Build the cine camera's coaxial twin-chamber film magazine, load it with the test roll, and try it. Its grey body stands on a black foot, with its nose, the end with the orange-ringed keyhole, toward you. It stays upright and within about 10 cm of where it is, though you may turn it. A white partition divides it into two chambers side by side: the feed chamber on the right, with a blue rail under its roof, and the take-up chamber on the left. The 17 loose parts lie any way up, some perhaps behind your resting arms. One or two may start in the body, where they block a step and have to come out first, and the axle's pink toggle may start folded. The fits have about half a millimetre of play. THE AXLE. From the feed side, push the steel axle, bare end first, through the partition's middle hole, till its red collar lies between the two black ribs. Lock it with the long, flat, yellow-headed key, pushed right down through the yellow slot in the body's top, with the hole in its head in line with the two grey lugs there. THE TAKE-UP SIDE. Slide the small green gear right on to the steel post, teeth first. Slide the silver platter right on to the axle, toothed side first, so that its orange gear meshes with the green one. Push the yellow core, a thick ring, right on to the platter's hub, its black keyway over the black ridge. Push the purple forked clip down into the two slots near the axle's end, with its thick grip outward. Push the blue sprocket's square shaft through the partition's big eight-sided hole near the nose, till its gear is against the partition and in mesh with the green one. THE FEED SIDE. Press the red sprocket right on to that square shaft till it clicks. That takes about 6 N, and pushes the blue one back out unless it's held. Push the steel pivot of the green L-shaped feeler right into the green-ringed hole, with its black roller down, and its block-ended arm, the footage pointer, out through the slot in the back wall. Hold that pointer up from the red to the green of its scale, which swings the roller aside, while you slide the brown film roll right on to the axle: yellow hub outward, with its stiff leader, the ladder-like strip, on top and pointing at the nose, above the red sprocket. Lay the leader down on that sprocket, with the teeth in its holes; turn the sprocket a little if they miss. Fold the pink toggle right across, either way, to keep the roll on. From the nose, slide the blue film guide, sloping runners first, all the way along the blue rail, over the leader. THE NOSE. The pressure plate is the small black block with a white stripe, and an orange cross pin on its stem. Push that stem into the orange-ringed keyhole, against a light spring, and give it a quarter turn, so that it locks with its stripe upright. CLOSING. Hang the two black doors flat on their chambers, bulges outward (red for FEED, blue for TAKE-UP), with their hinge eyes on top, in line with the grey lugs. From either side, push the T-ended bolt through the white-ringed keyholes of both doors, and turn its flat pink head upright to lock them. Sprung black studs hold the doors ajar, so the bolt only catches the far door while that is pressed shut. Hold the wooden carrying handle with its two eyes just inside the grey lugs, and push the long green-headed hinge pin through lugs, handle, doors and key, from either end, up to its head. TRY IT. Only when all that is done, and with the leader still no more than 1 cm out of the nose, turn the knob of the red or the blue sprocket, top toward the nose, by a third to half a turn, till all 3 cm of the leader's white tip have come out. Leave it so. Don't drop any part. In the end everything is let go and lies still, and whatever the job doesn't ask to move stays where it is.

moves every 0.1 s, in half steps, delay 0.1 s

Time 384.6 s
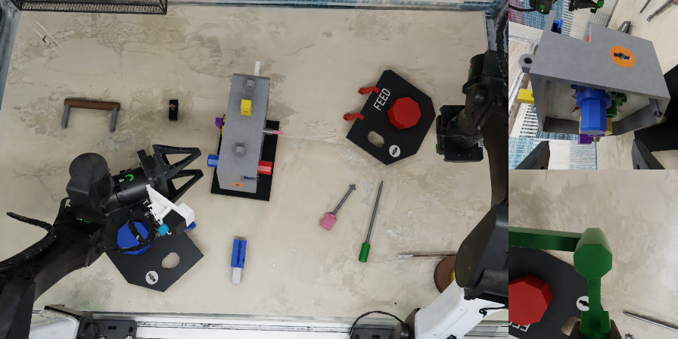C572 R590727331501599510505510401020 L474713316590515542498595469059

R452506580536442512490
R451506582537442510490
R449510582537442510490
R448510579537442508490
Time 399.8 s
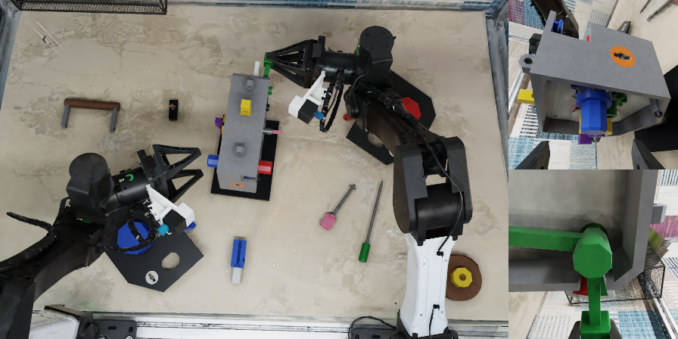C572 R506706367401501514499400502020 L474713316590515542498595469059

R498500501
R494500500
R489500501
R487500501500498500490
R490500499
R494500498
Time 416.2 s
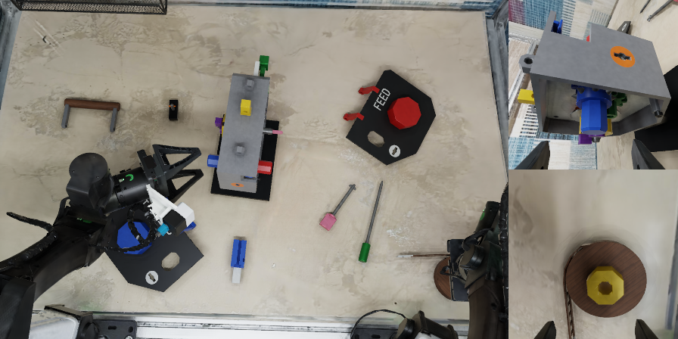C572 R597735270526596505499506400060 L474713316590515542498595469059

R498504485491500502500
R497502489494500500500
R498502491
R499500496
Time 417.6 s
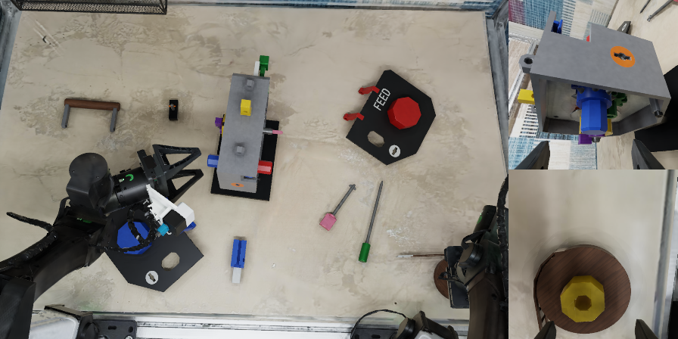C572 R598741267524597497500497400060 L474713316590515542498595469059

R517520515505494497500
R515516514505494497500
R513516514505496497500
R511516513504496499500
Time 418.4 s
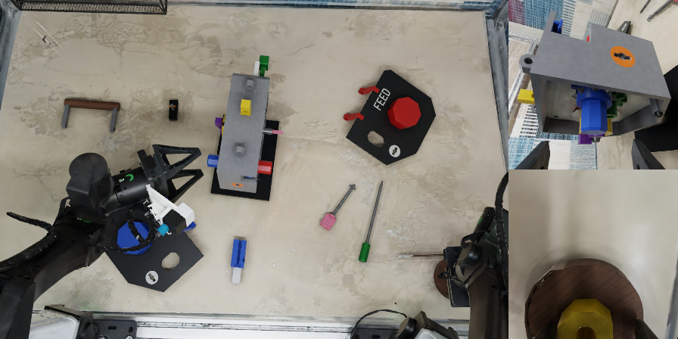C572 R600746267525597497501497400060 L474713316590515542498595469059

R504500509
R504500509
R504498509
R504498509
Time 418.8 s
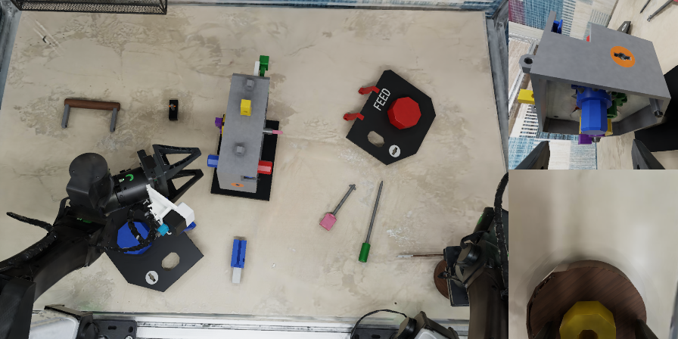C572 R600746268525597498502498400060 L474713316590515542498595469059

R502498507
R501500504
hold
R498500501499500502460
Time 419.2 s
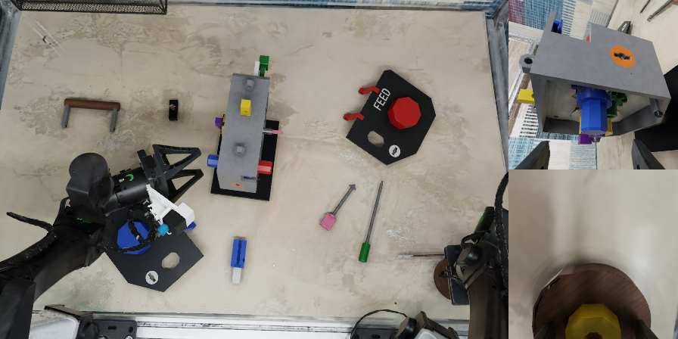C572 R601746269526597499502499400060 L474713316590515542498595469059

R498500499499500502460
R498500499499500502460
R496500499499500502465
R496500499499500502464
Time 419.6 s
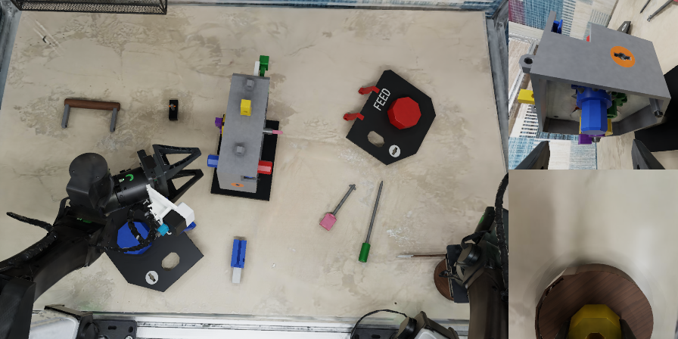C572 R601746269526597500502499400036 L474713316590515542498595469059

R496500499499500502464
R498478499
R498456499
R498434499
R503420505
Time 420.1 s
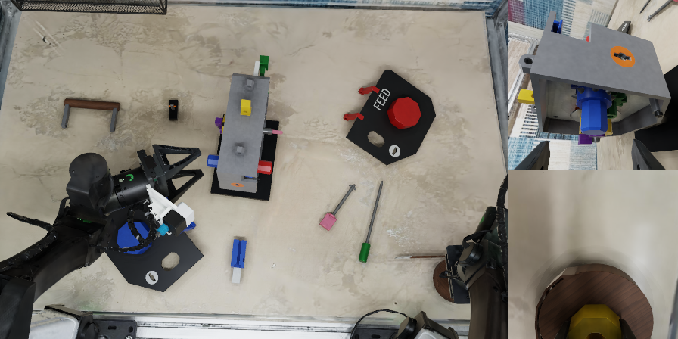C572 R600742269525597499502499400036 L474713316590515542498595469059

R502440501
R499466496
R498486491
R501490496
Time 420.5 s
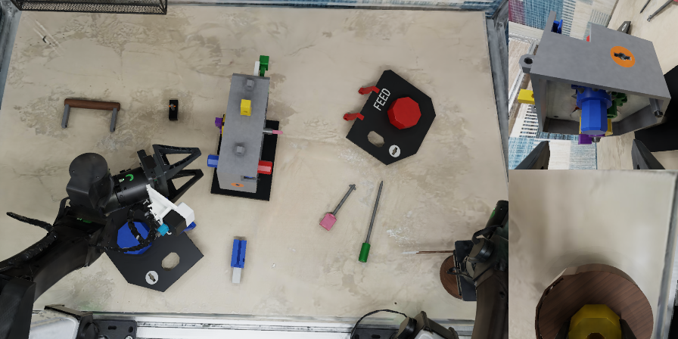C572 R600736268524597499502498400036 L474713316590515542498595469059

R505488503
R507488506
R507488506
R507490506
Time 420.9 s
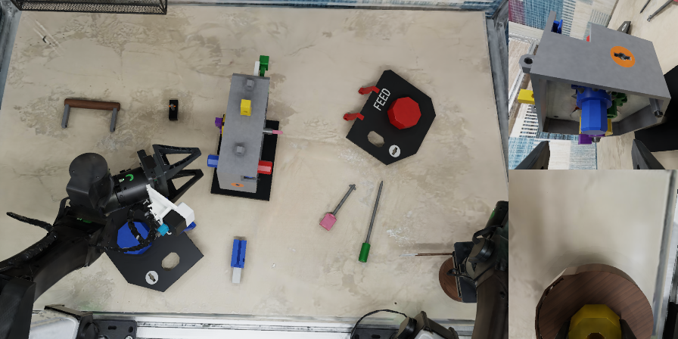C572 R600736268524597499502498400036 L474713316590515542498595469059

R503494503
R504498501
hold
hold
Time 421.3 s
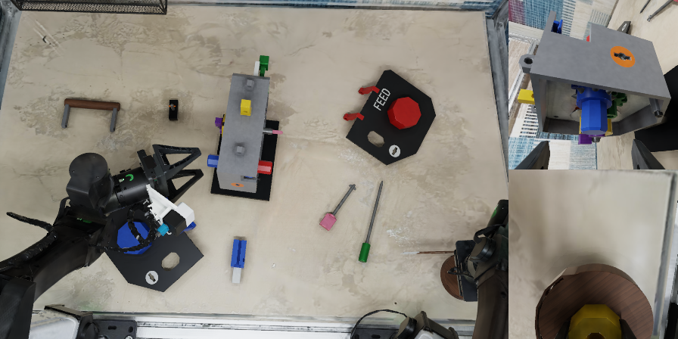C572 R600735269525597499502499400036 L474713316590515542498595469059

R499504529510498501490 L483476502495502497500
R497508557521498506490 L465452505491504495500
R493512579531498508490 L455430507489504493500
R490512601538498512490 L472428519480510489500
R485510612543498516490 L493450525467516485500
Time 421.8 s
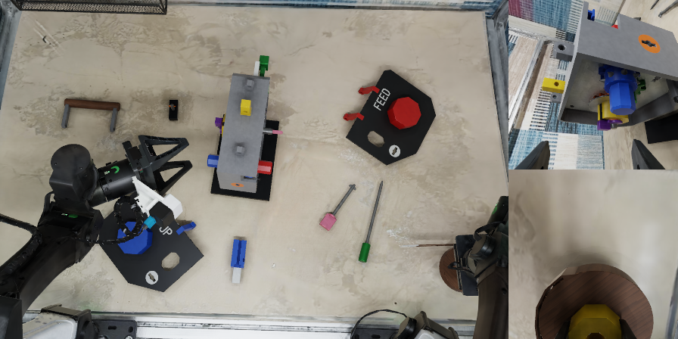C572 R600736275522597508503507400036 L468702319590512542501595469059

R484510605541498515490 L505472528459516485500
R481504609543496516490 L507482535455516484500
R478500614547496519490 L508480539453516481500
R476500605543496518490 L508480539457514482500
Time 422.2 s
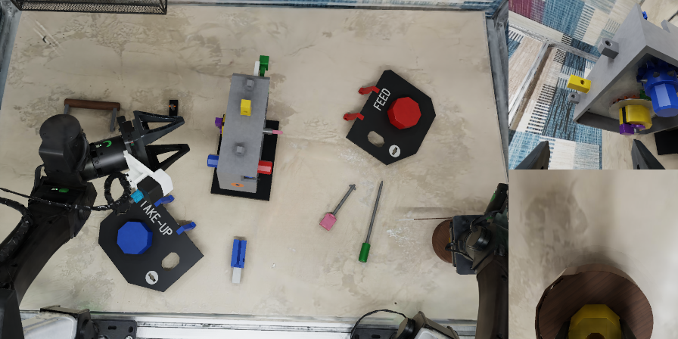C572 R598738288516596524504524403036 L470697326593512534506589454059

R475498595539496517490 L510482548453516481500
R473494586537494516490 L510482555449518482500
R472494582535494518490 L513486568444518483500
R472496580533492517490 L510492569440520484500
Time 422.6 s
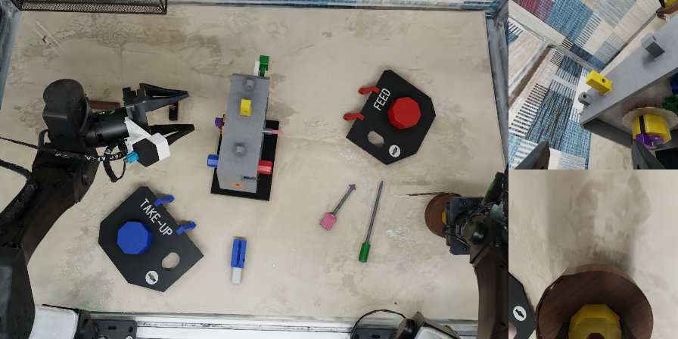C572 R596737299510591539504539408036 L472693336596510525509577437059

R469496579532492519490 L512504565438520485460
R467492576532490519490 L512514563435522487460
R465488576532490519490 L517528560435522489460
R463488575532488519490 L520534557435524489480
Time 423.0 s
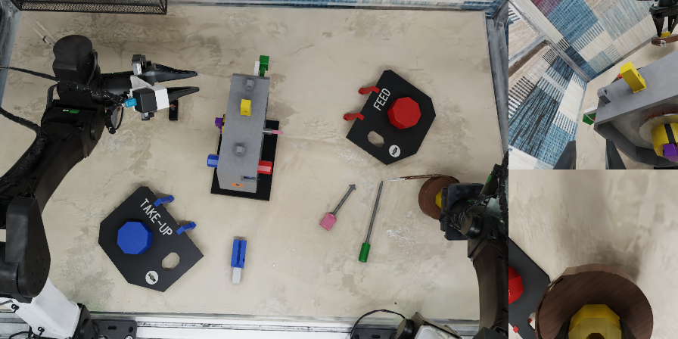C572 R593736308503587549503549413036 L475693349599508514507558419006

R462486573532488519490 L521544553434522491494
R460482572534488519490 L524548550434524493500
R461480570534486519490 L524554548435524495500
R459480570534486519490 L529560545435524495500
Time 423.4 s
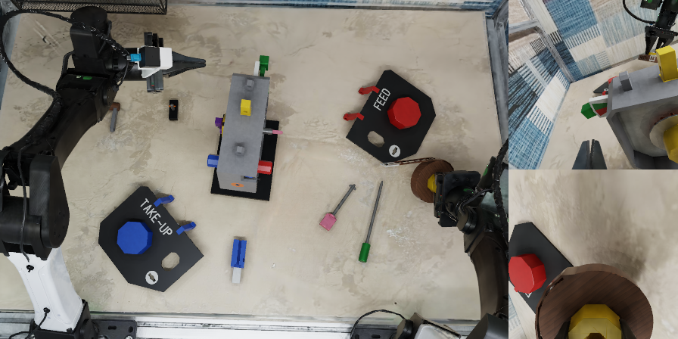C572 R589735316495581559503559419036 L477698360600507504501534406000

R450478570536482522490 L535572532437524496500
R441474573537478524490 L539582525441522497500
R443472567537478524490 L537574518449520497500
R440470563535478524490 L552560506464516496500
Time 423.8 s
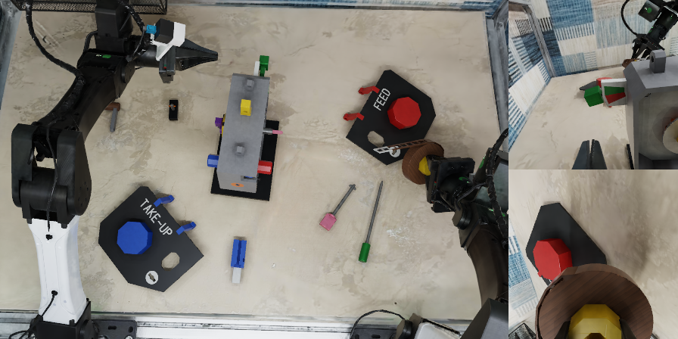C572 R584733324484572568503569428036 L483710367600505493493510401000

R439466558537476524490 L566548495476512496500
R436464555537474524490 L579540490489510495500
R425462555540468527490 L560530491495506497500
R416458552542464530490 L532524498
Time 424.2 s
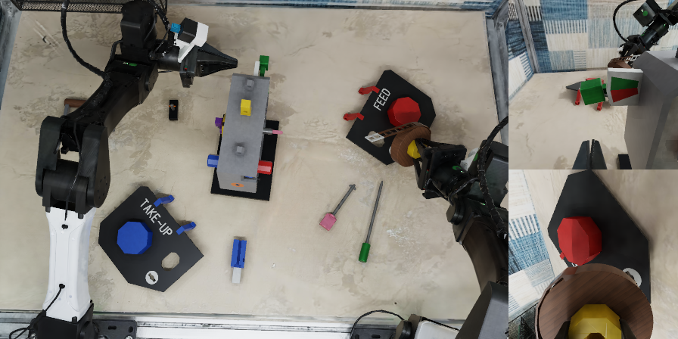C572 R578729332473561575502578437036 L494715366599502486486501401000

R405452547543458532490 L507514504
R401448538543454532490 L494514509
R398446525544452530490 L494518509
R399444514544450530490 L494520509
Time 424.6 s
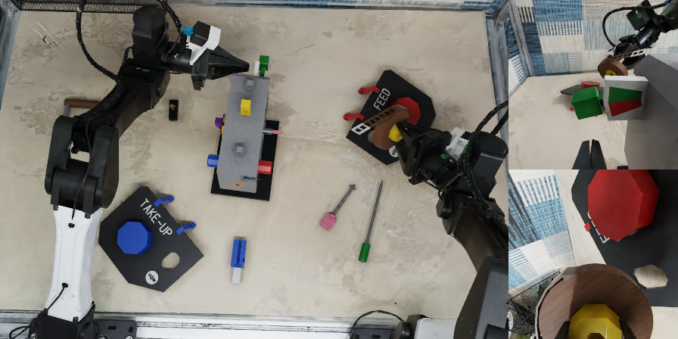C572 R567725339453544577500587450036 L496714365599502485485502401000

R398444502542446528490 L494520507
R399448490540444527490 L495520505
R399454475539442525490 L498516501
R399456467539440523490 L500510500
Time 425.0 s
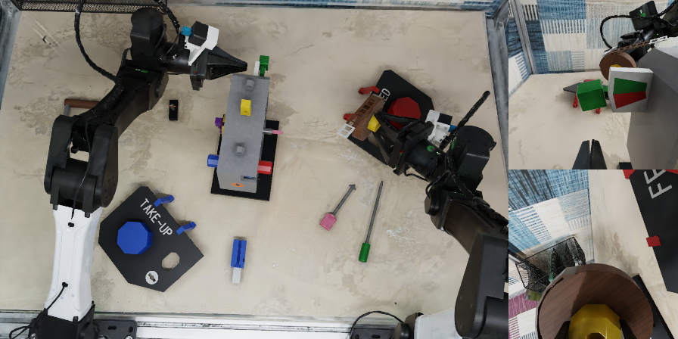C572 R555720340434526570498593464036 L495717366599502487487500401000

R401464453538440521490
R403470443537438518490
R404486439533440515490
R408498442530446510490
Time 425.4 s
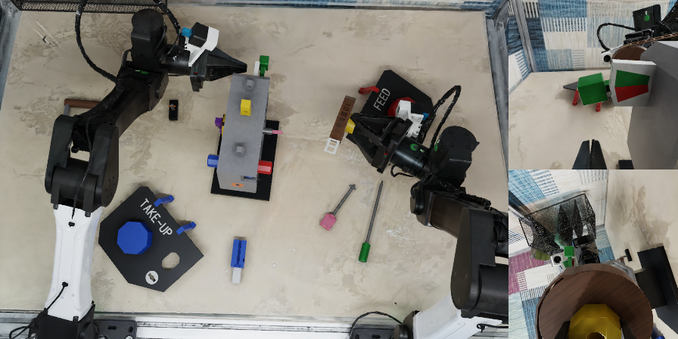C572 R542718337417510554496597476036 L495717366599502487487500401000

R429502450523458506490
R437498465519472505490
R446496477516482502490
R446500484512488501490
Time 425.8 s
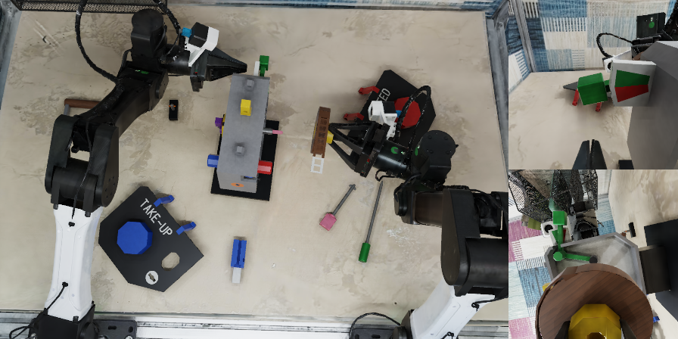C572 R533719333409505542497598482036 L495717366599502487487500401000

R453504490510492503490
R464504495508496502490
R471504499508498502490
R473500499508498502490
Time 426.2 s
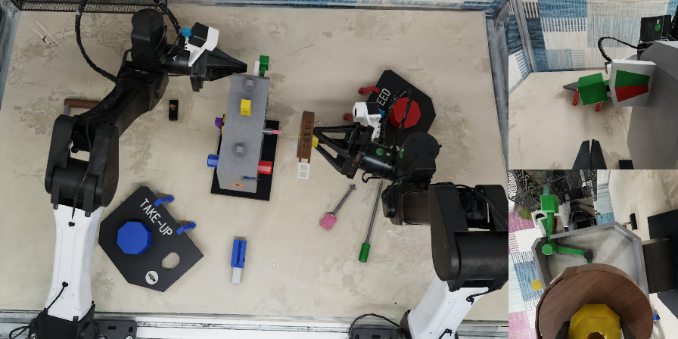C572 R527721332408505540497598481036 L495717366599502487487500401000

R473498499510496501490
R474500497508496502490
R474500495508496502490
R479500494508496502490
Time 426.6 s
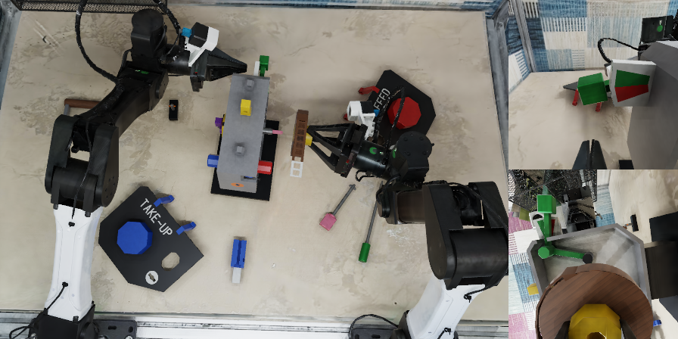C572 R524721333408505540497598482036 L495717366599502487487500401000

R485498494508496502490
R489496493508496502490
R489496493508496502490
R490496491508496502490
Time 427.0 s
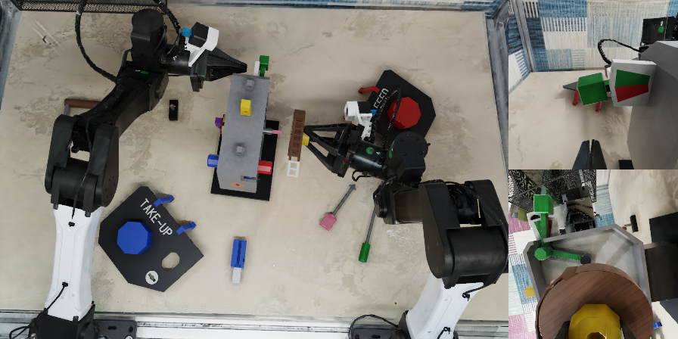C572 R524721333409505540497598482036 L495717366599502487487499401000

R490496491508496502490
R492496492508496502490
R494496492506496502490
R497498495
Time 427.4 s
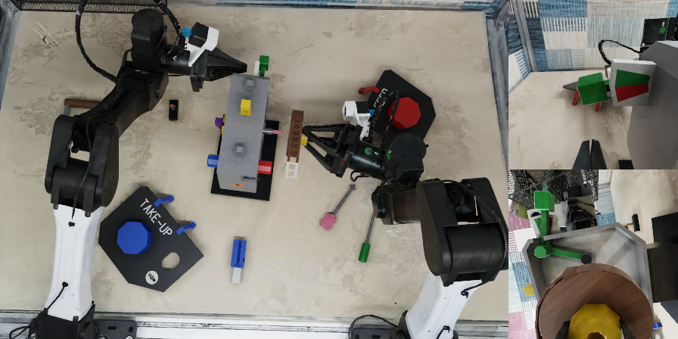C572 R523721333408503540497599485036 L495717366599502487487499401000

R497498495
R499502496
R499502496
R499504496
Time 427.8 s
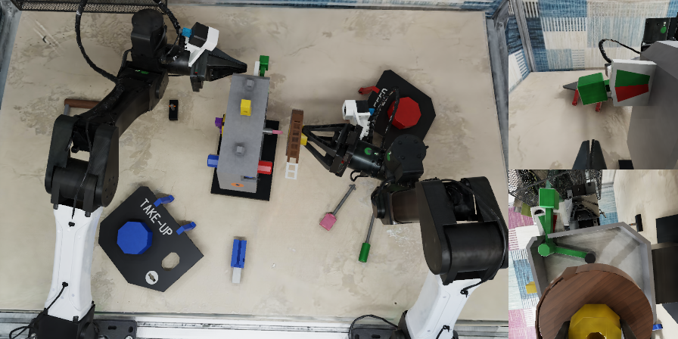C572 R523720333408502539497599486036 L495717366599502487487499401000

R499504496
R499504498
R499504498
R501504498
R501504498
R501504498
R501504498 L519498499
R500504500 L536498497501502498500
L548498498
L560498500501500496500
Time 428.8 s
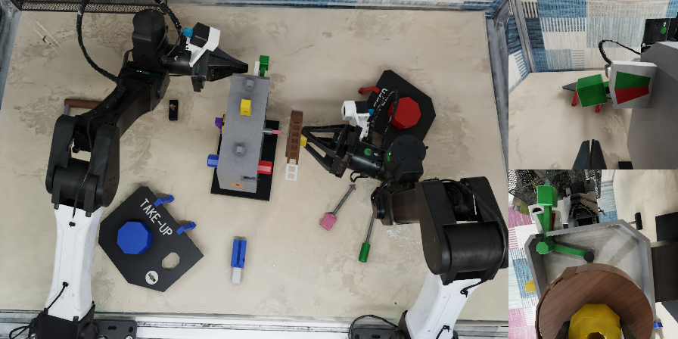C572 R522720332408502539497599486036 L497717366599502486486500401000

L553496502
L540494506
L515484512501494496500
L500474516502492499500
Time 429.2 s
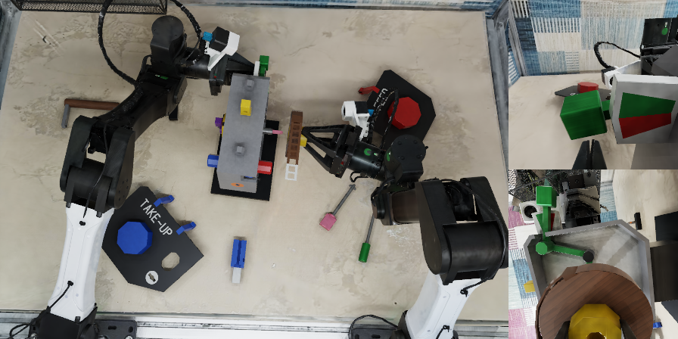C572 R522721332408503539497599486036 L504718364599501484484499401000

L494470515502494499500
L494464513502494499500
L493454512502494499500
L493446512505494497500
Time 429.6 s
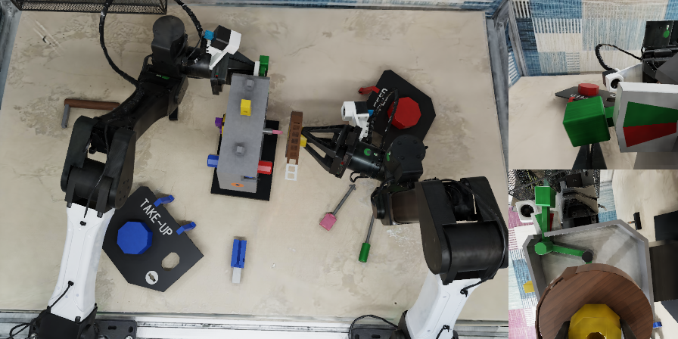C572 R522721332408503539497599485036 L505717364599501484484498401000

L493446512505494497500
L493446512507494498500
L493446512507494498500
L493446512507494498500
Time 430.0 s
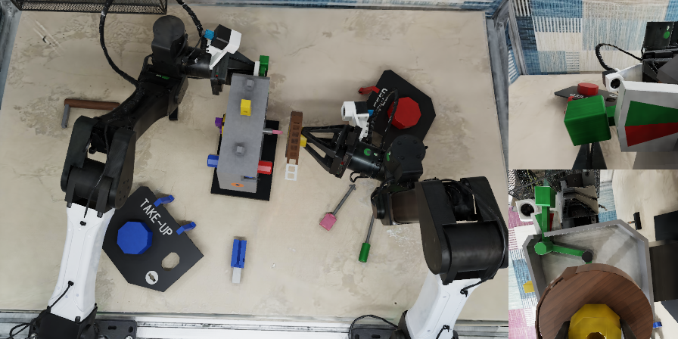C572 R522721332408503539497599485036 L505718364599501484484495401000

L493444512509494496500
L493442512511494497500
L493448511511496497500
L496462507507498498500
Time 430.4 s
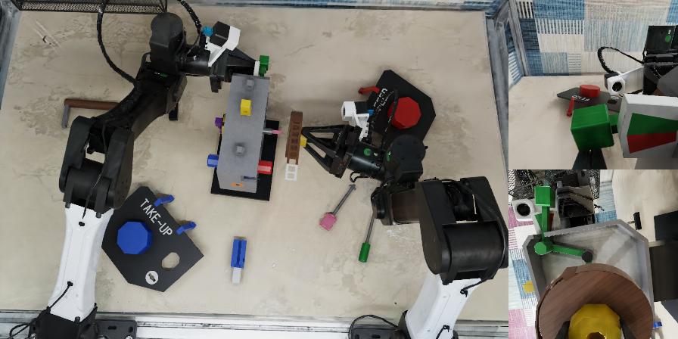C572 R522721332408503539497599485036 L504713365599501486486498401000

L499484502
L501506498
L501514498
L501514498
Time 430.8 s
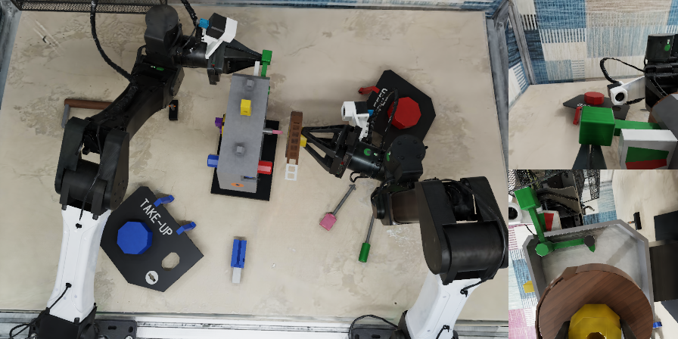C572 R522721332408503539497599485036 L504709366599500487487501401000

L501514498
L501514498
L501514498
L501514498
L501512498
L502512499
L502510501
L502508501
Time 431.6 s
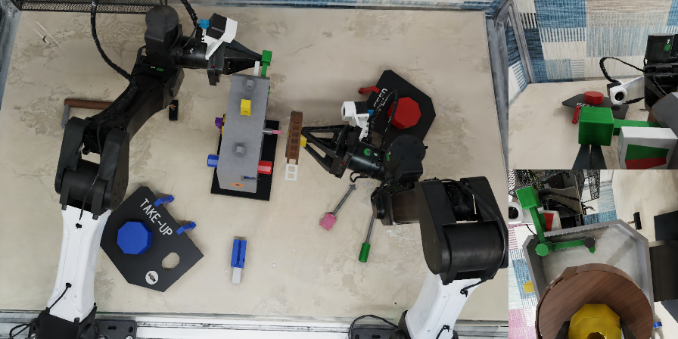C572 R522721332408503539497599485036 L504710366599500486486500401000

L502508501
R496496501500500494490 L502508501
R491494502499500489490 L500508500
R487490503499502487490 L502508501
R493478504505502491490 L502506501
R498478506507502496490 L502506501
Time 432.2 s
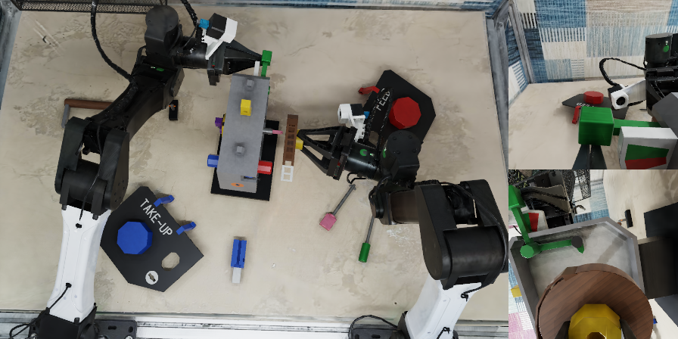C572 R520722332408508537501598482036 L504710366599500486486500401000

R502482507507502498490 L500506500
R503484505506502500490
R503482505506502500490
R503480505506502500490
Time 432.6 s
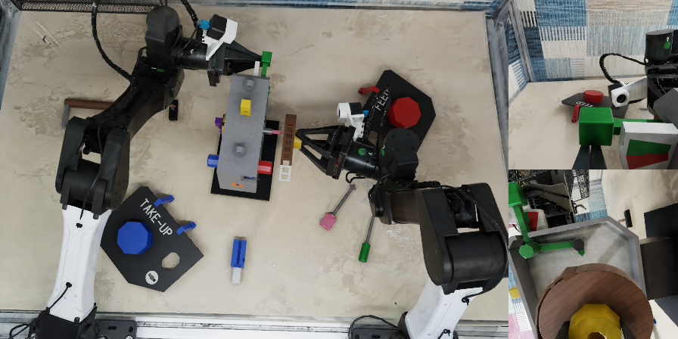C572 R520722332408509537502598482036 L504710366599500486486500401000

R503480505506502500490
R503482505506502500490
R503486503
R501494502
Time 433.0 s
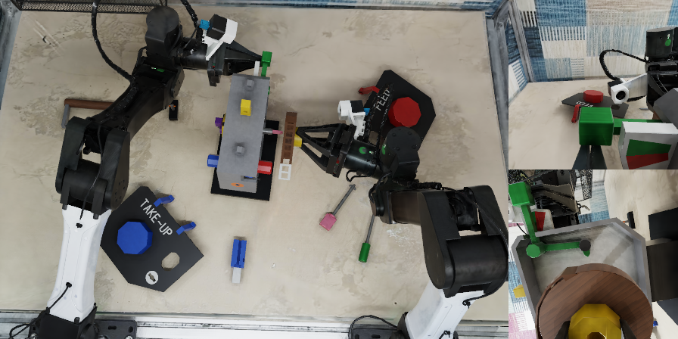C572 R520720332408508538502599484036 L504710366599500486486500401000

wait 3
R505498503
R509496506500504500490
R507496504
R505498503
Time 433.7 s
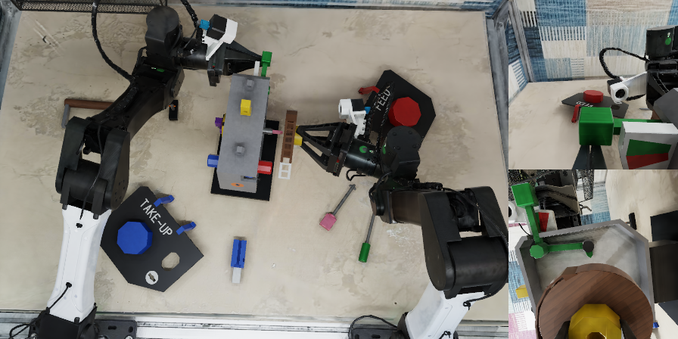C572 R520720333408508539502599485036 L504710366599500486486500401000

R506500502
R504502501
R504502501
R504502501
R504502501
hold
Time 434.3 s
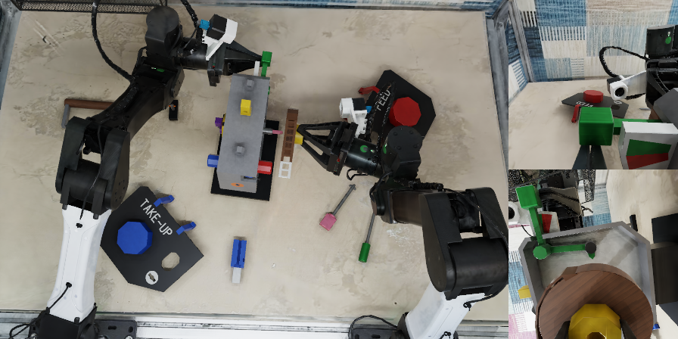C572 R521719333409508540502599485036 L504711366599500486486500401000

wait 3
R495502497500498500490
R489502495
R489502495
R493502496
R489502495
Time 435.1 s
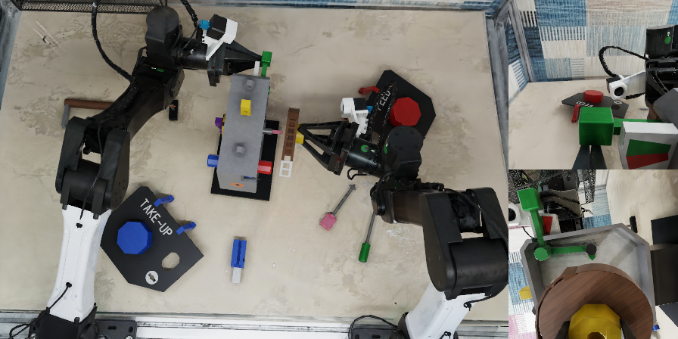C572 R521719334409508540502599485036 L504711366599500486486500401000

R483502495
R478502496
R474502495
R480502497
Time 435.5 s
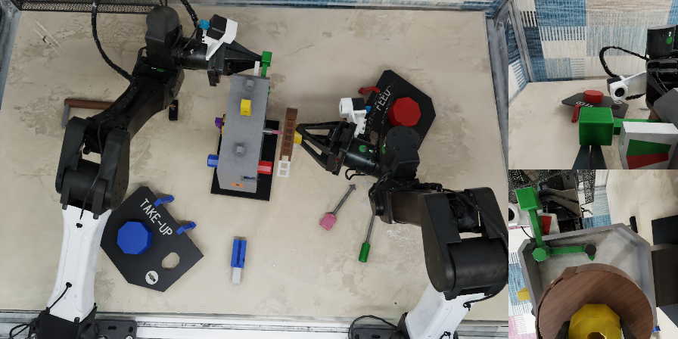C572 R520720333409508540503599485036 L504711366599500486486500401000

R486502498
R490502499
R492502500
R490502499
